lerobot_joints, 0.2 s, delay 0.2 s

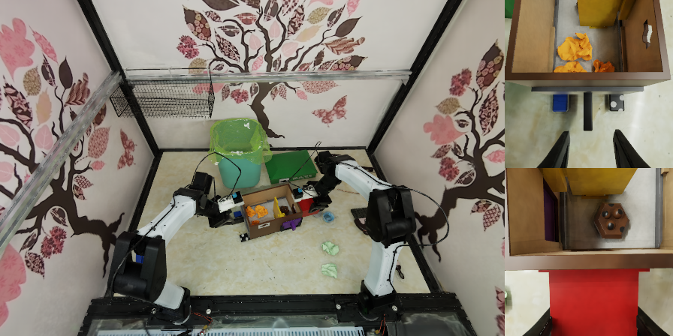R joints 12 115 91 -66 -23 -93, 354 -161 87, -9 38 -92, 97 26 1, 60. L joints -13 87 58 -42 31 57, 293 150 112, 16 -55 -82, -97 -26 -1, 42. Camera -124 62 889, 64 0 -76, -2 -100 -1
{"right_j1.pos": 12.4, "right_j2.pos": 114.5, "right_j3.pos": 90.8, "right_j4.pos": -66.4, "right_j5.pos": -23.1, "right_j6.pos": -93.0, "right_grip.pos": 65, "left_j1.pos": -12.6, "left_j2.pos": 87.0, "left_j3.pos": 58.2, "left_j4.pos": -42.1, "left_j5.pos": 31.1, "left_j6.pos": 57.1, "left_grip.pos": 46}

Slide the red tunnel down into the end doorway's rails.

{"right_j1.pos": 12.5, "right_j2.pos": 115.3, "right_j3.pos": 88.7, "right_j4.pos": -65.1, "right_j5.pos": -21.9, "right_j6.pos": -92.3, "right_grip.pos": 20, "left_j1.pos": -12.6, "left_j2.pos": 87.0, "left_j3.pos": 58.2, "left_j4.pos": -42.1, "left_j5.pos": 31.1, "left_j6.pos": 57.1, "left_grip.pos": 45}
